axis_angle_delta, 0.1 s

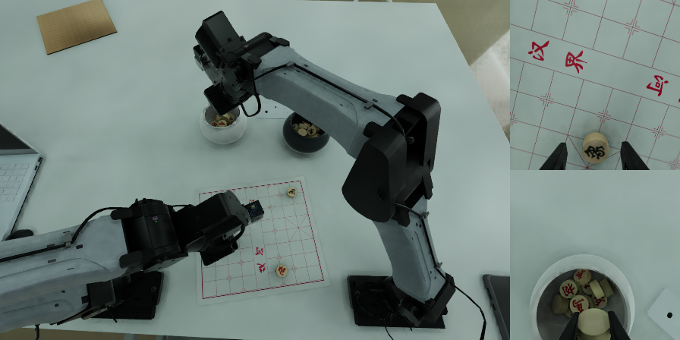R 442 91 120, 41 35 -84, 66 -76 1, 25. L 119 65 43, 13 -28 -95, -90 -43 0, 46. Camera 58 -3 561, 40 1 -92, 2 -100 -1

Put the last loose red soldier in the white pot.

right position: 0.3 1.3 0.5; rotation: 0.49 -0.17 0.86 3.0; gripper: 1.4
left position: 0.0 0.0 0.1; rotation: -0.92 -0.23 -0.33 0.2; gripper: 4.7
